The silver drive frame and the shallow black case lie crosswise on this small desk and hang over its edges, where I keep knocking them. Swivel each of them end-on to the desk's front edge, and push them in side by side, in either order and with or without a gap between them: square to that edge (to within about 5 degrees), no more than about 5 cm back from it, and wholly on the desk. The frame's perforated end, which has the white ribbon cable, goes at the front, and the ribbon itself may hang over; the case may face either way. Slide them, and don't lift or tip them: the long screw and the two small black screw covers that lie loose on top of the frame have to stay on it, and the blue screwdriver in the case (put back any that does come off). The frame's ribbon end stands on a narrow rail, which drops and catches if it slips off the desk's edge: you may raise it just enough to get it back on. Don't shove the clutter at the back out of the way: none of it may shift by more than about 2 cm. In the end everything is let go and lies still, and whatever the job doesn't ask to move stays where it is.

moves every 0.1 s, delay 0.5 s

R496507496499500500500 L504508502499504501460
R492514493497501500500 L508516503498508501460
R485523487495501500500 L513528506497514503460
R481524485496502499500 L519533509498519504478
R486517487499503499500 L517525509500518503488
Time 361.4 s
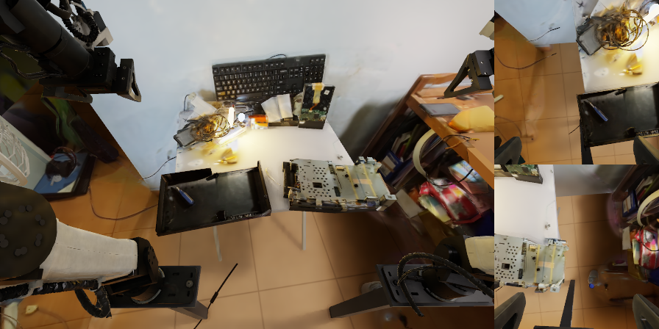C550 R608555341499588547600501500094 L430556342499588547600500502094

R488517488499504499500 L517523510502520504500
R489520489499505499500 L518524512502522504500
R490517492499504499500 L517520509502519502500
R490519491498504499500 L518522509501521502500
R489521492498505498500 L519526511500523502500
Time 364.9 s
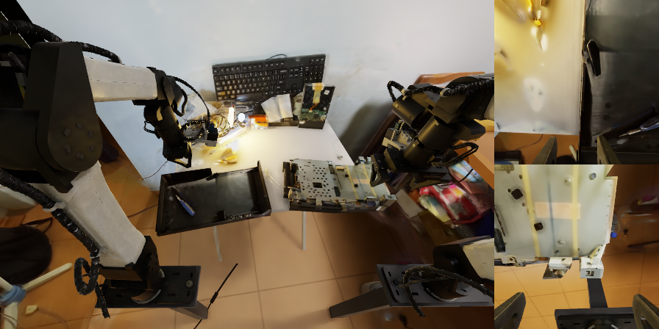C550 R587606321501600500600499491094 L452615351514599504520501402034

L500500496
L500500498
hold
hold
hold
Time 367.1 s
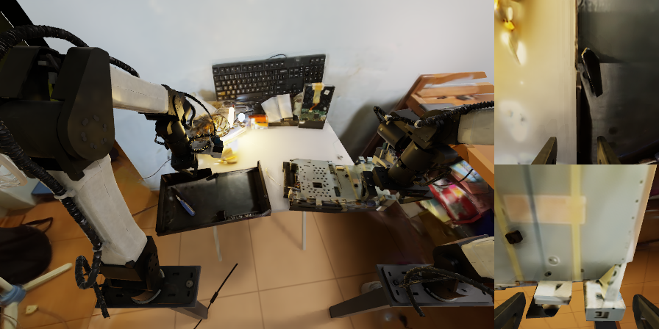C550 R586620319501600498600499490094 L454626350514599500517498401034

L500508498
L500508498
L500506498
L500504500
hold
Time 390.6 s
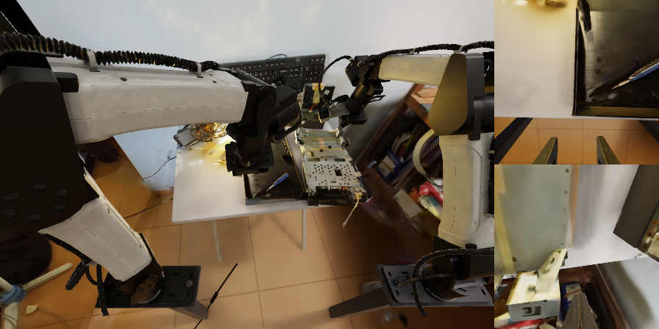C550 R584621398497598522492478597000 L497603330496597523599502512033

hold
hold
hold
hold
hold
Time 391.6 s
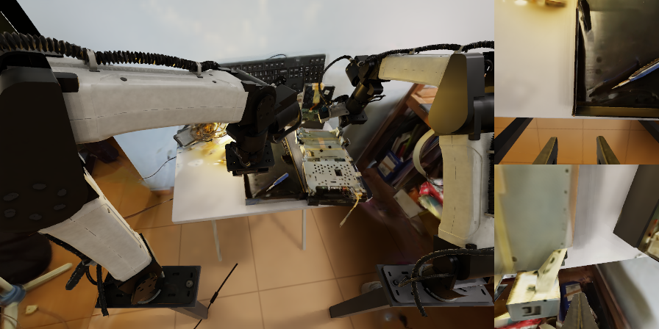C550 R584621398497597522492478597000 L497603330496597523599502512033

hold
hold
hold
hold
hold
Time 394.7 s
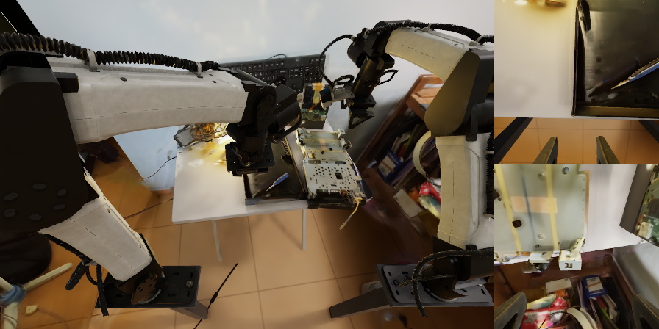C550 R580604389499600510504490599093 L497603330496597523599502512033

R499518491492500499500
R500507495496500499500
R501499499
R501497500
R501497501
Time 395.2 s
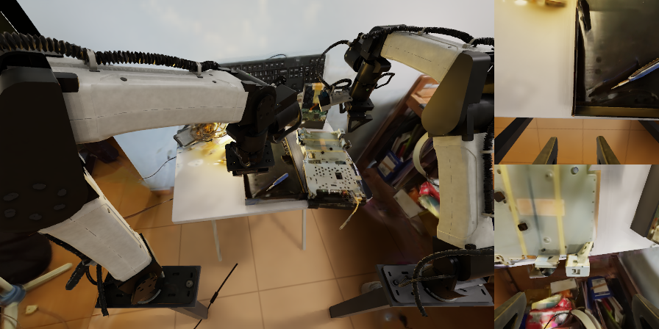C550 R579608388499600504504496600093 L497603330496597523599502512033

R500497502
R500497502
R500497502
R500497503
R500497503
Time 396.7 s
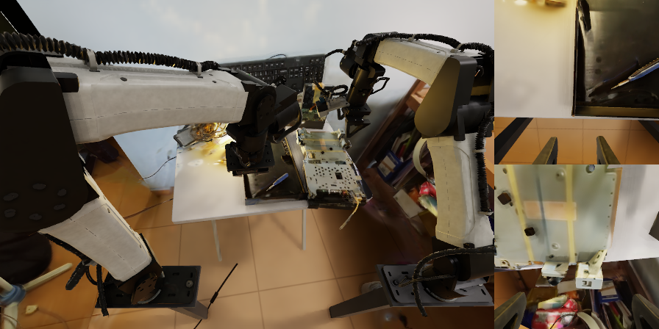C550 R579611386500600498504502600093 L497603330496597523599502512033

R498498512510500505500
R498500512509500504500
R498498512508500504500
R498494511508500504500
R498495511508500504500
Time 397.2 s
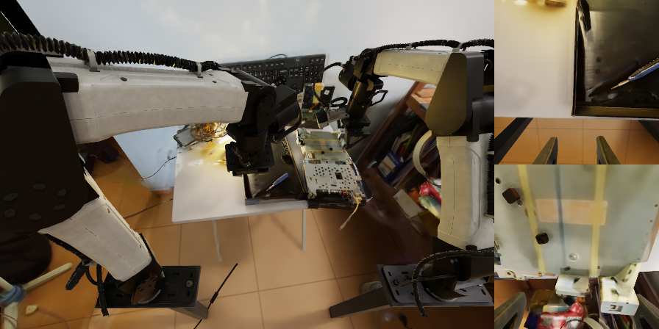C550 R580618380501600496504504600093 L497603330496597523599502512033

R498498509507500504500
R498498509507500504500
R498497510507500504500
R498495509507500504500
R498493509506500504500
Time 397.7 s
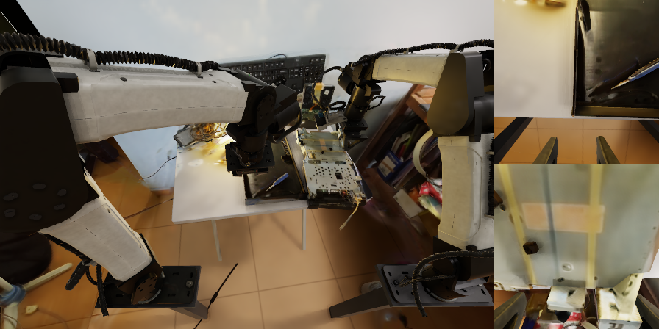C550 R580622381500600498504502600093 L497603330496597523599502512033

R498493509506500504500
R498493509506500504500
R498493509506500504500
R498493509506500504500
R498493508505500504500
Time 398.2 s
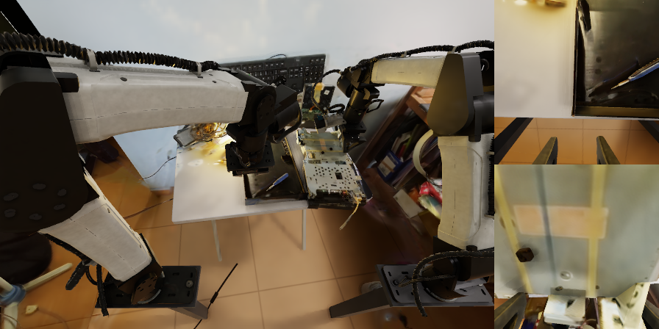C550 R580624381500600498504502600093 L497603330496597523599502512033

R499493507505500503500
R500494505504500501500
R501495503
R501496501
R502498499
R502498498
R502498498
R502498498
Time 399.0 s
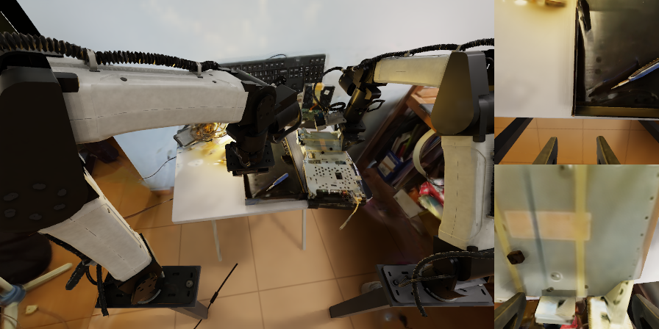C550 R579623384496600504505496600093 L497603330496597523599502512033

R502499498
R502500498
R501500498
R501500498
R501500498
R501500498
R501500498499500499491
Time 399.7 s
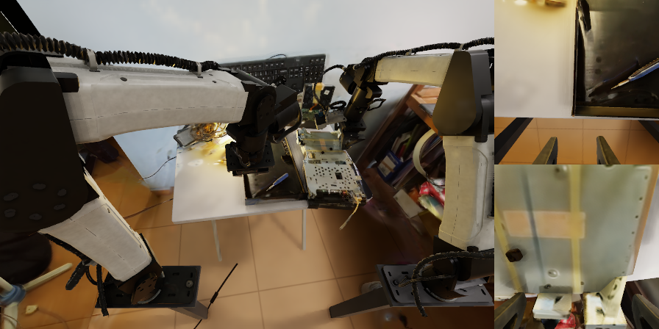C550 R579622384496600505505495600093 L497603330496597523599502512033

R501500498499500499491
R501500498499500500482
R501500499499500500482
R500500500499500500482
R500500501500500500482
R500500500500500500482
R500500500500500500491
R500500500500500500491
R500500500500500500491
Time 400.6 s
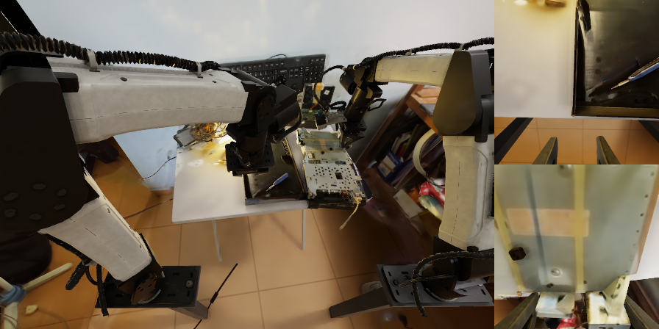C550 R579622383497600504505496600068 L497603330496597523599502512033

hold
hold
hold
R500500501498500499490
R500499501497500499490
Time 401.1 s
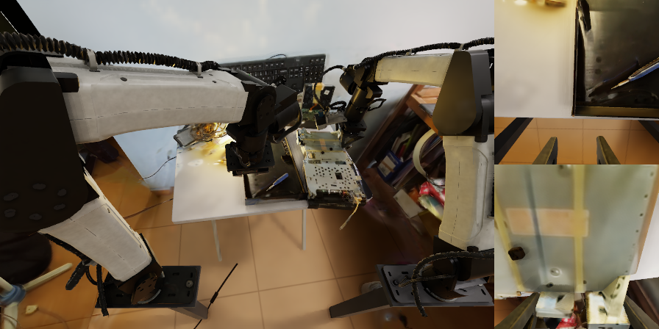C550 R579622383497600504505496600068 L497603330496597523599502512033

R499498502495500498490
R497499501493500498490
R495499499493501499490
R494499498493502499490
R495499497495502499490
R495499497496503500490
R495501495496503501490
R494501495496503502490
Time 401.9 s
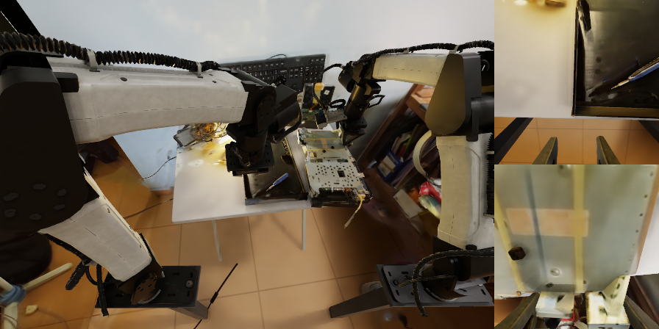C550 R580621385500600501502499600068 L497603330496597523599502512033

R493501495497502502490
R493502495496502502490
R493502494497502502490
R494502494497502502490
R494502493497501502490
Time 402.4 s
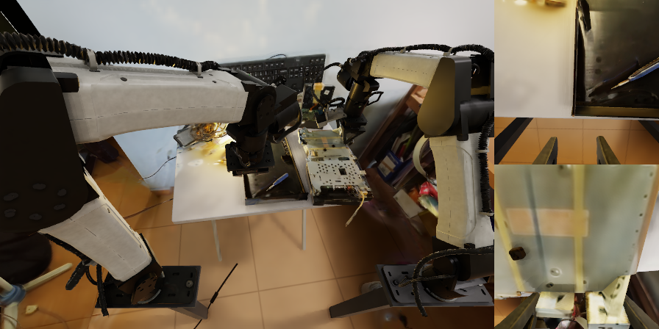C550 R581621386503600499503501600068 L497603330496597523599502512033

R495502493497500502490
R495502493497499502490
R496502493497499502490
R496502494497498502490
R496502494497498502490
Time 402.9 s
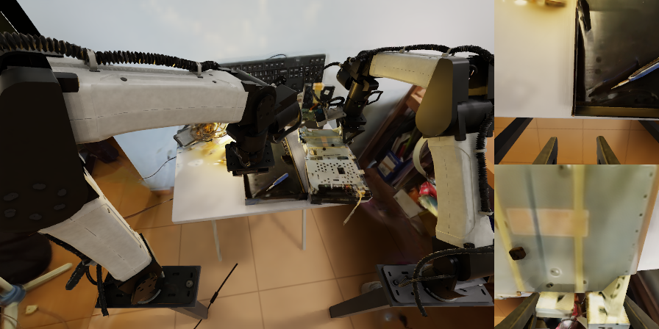C550 R581620386503600499505501600068 L497603330496597523599502512033

R496502494497498501490
R497502494497499501490
R498502495
R500501496
R501501497
R502500498
R502500499
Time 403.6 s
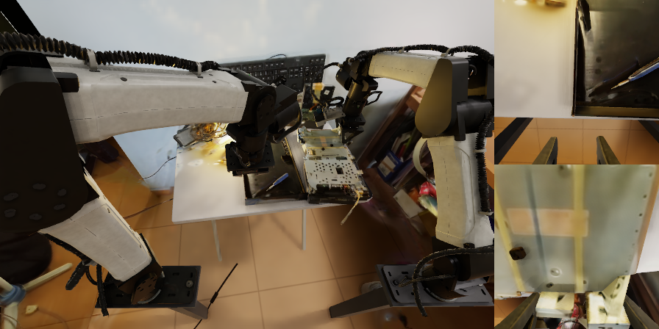C550 R580621386502600498506501600068 L497603330496597523599502512033

R503500499
R503500499
R502500502500498499490
R501500504
R499500508500495499490
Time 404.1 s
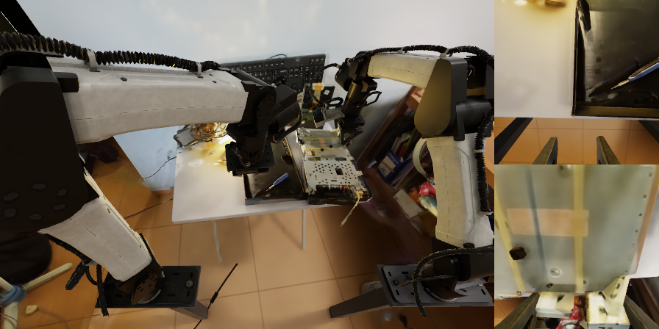C550 R579621385500600497506503600068 L497603330496597523599502512033

R498501512500493499490
R496501515501492500490
R494502517502492500490
R495501513502495499490
R494501512503496499490
R494501510503496499490
R494501511503496499490
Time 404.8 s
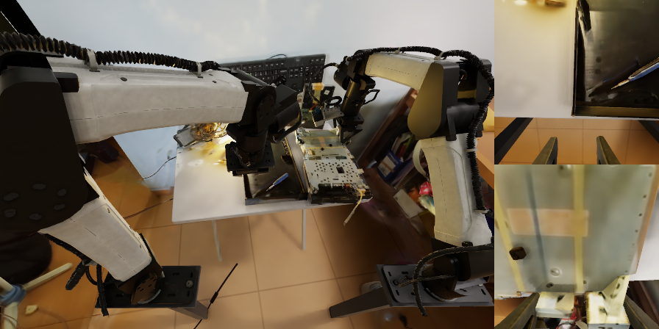C550 R578621388500600495500505600068 L497603330496597523599502512033

R496501510503497499490
R496502510503498499490
R495502510503498499490
R495502510503498499490
R495503510503498499490
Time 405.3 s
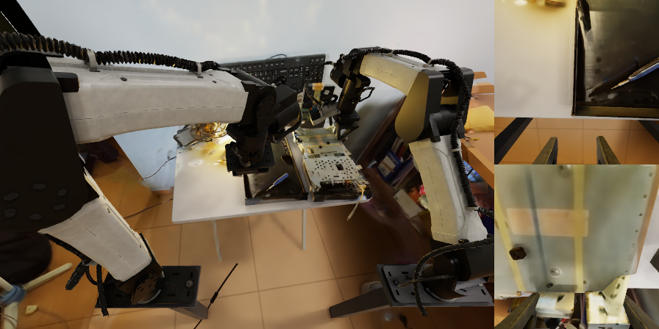C550 R576621391500600496494504600068 L497603330496597523599502512033

R497503508503499499490
R498502506
R500502504
R500502504
R500502504
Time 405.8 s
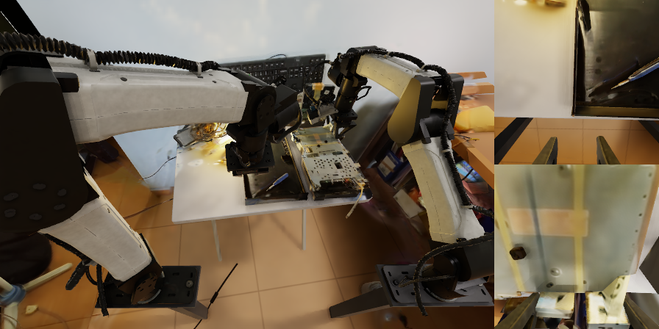C550 R574622393499600497491503600068 L497603330496597523599502512033

R500503504
R500502504
R500502504
R500502504
R500502504
R500502504
R500502504
R500502504
R501502504
R502502503
R503502503
R503502503
R502501502501501499526
R502501501501501499526
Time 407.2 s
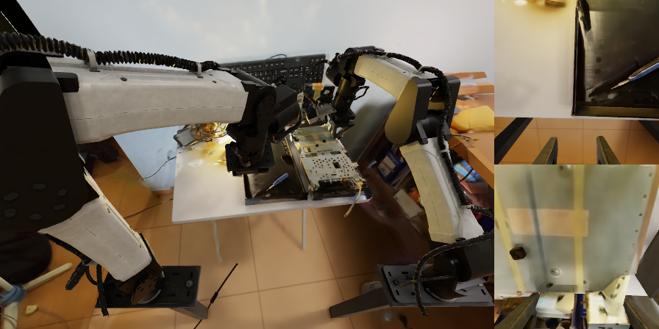C550 R573622394499600498490502599068 L497603330496597523599502512033

R502501503502501499517
R503501505
R504499507503501499500
R503498508504501499500
R503498508504501500500
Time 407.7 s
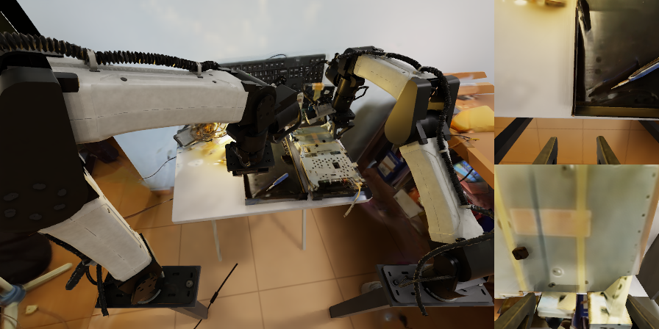C550 R573622393499600497490503599093 L497603330496597523599502512033

R503498508504501500500
R502498508504501500500
R502498508504501500500
R501497508504500500500
R501497506503500501500
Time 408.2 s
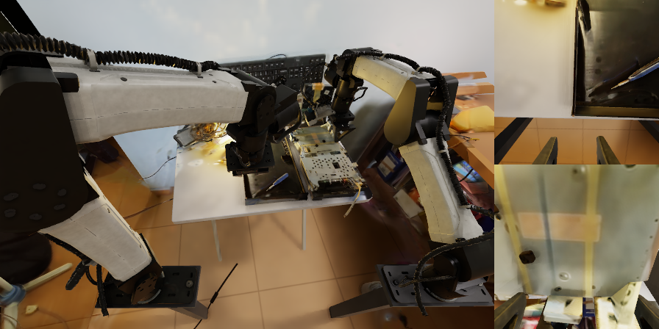C550 R573622392500600495490505599093 L497603330496597523599502512033

R501497504
R501497503
R499496501
R499496501
R499496501
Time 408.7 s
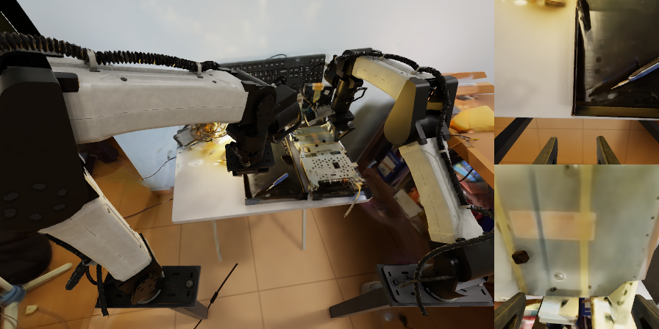C550 R573623393501600497490503599093 L497603330496597523599502512033

R499497501
R499497501
R499497501
R499497501
R499497501
R499497500
R499497499
R499497499
R499498499
hold
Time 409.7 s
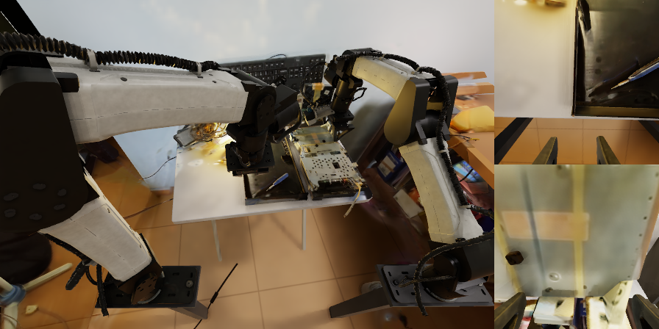C550 R573623394501600499490502599093 L497603330496597523599502512033

hold
hold
hold
R500498499
R500494499501500500500
R500488499
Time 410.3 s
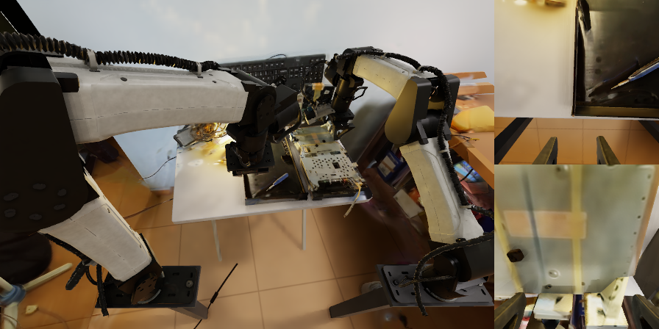C550 R573622394500600499490501599093 L497603330496597523599502512033

R500483499503500500500
R501479501504500500500
R501476500505500500500
R501476501505500500500
R501478500505500500500
R501477501506501500500
R501476500506501500500
R502472498506501500500
R502471495506501500500
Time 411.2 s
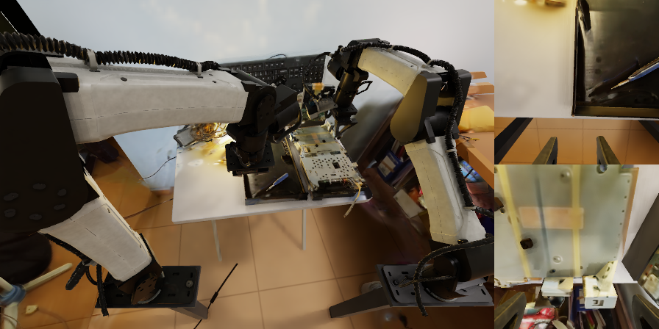C550 R573615394499600504490496599093 L497603330496597523599502512033

R503472486504501500500
R504473479503501499500
R504481482
R502488489503501499500
R501497496
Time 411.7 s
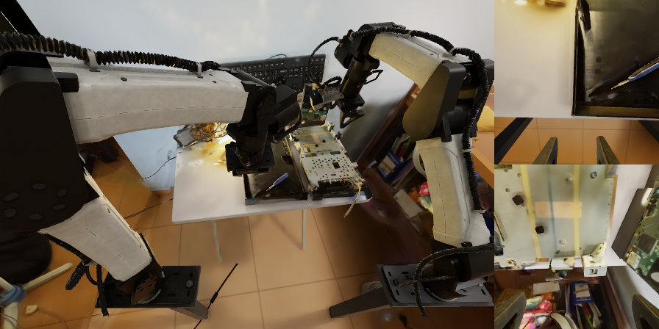C550 R573603392498599510490489599093 L497603330496597523599502512033

R500502498
R500502498
R499498498
R499496497
R499496500503501499500
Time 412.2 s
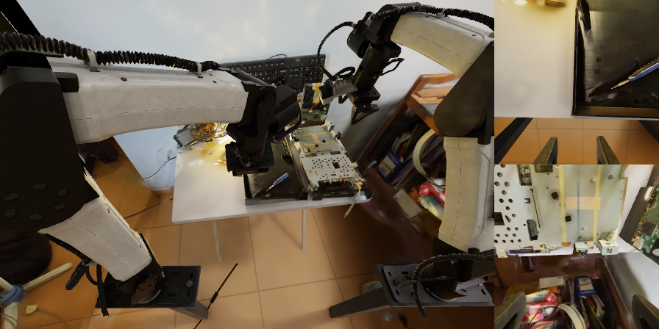C550 R575594383497599511490488599093 L497603330496597523599502512033

R499498502
R498500505
R498502505
R498502505
R498502505
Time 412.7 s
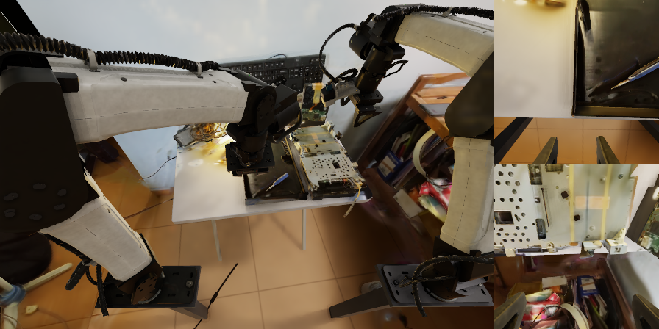C550 R575594381497599511490489599093 L497603330496597523599502512033

R498502504
R499502503
R501502503
R502502502
R502502501
R501502501
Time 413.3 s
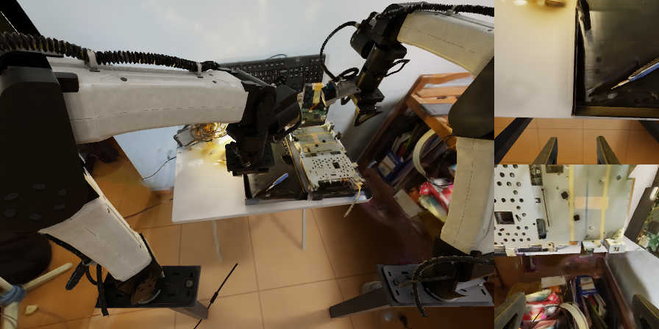C550 R575594381497599512490487599093 L497603330496597523599502512033

R501502501
R500502501
R500502501
R500502501
R500502501
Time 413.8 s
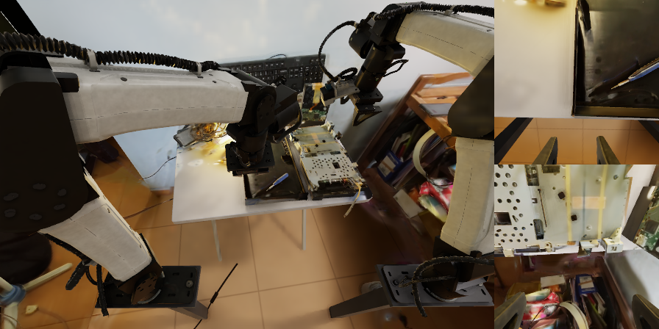C550 R575594381498599513490487599093 L497603330496597523599502512033

R500502501
R500502501
R500502501
R500502501
R500502500
R500503500
R500503500
R500502500
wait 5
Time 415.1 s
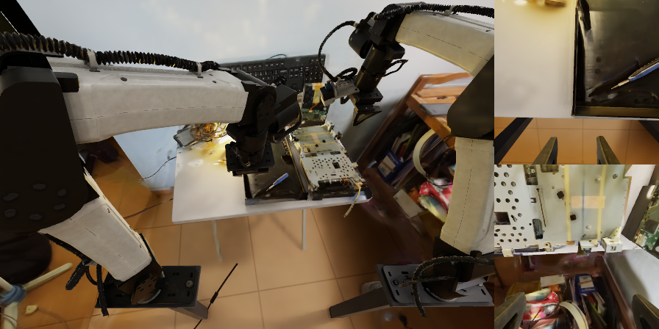C550 R575594381499599513490487599093 L497603330496597523599502512033

hold
hold
hold
hold
hold
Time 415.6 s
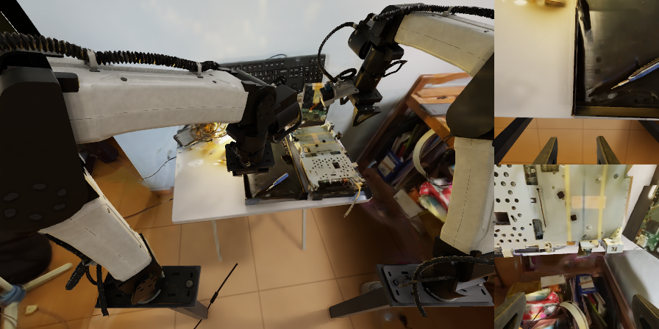C550 R575594381499599513490487599093 L497603330496597523599502512033

hold
hold
hold
hold
hold
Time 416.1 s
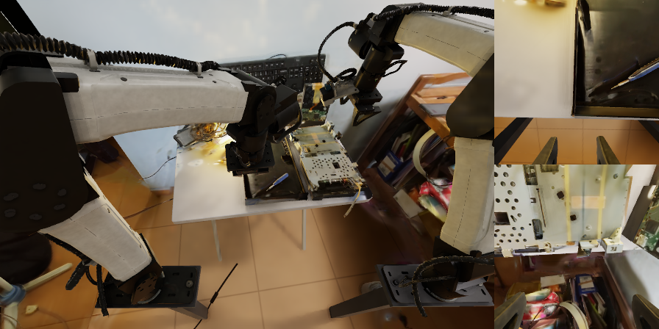C550 R575594382499599513490487599093 L497603330496597523599502512033

done
